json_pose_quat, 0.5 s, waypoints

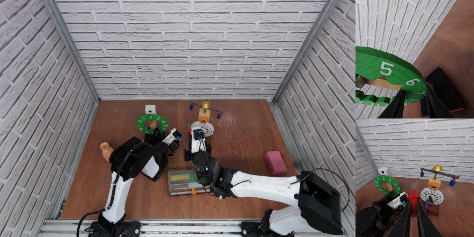R 303 -5 256, 97 20 -13, 20 -98 -1, 13. L 444 152 84, 98 16 -9, 0 -50 -87, 38. Camera -108 50 896, 62 0 -79, 0 -100 0
{"right": {"position": [0.303, -0.005, 0.256], "rotation": [0.069, -0.747, -0.074, -0.657], "gripper": 0.013}, "left": {"position": [0.444, 0.152, 0.084], "rotation": [0.384, -0.666, 0.321, -0.553], "gripper": 0.038}}

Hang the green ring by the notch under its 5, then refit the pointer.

{"right": {"gripper": 0.000}, "left": {"position": [0.442, 0.152, 0.099], "rotation": [0.381, -0.668, 0.318, -0.555], "gripper": 0.028}}
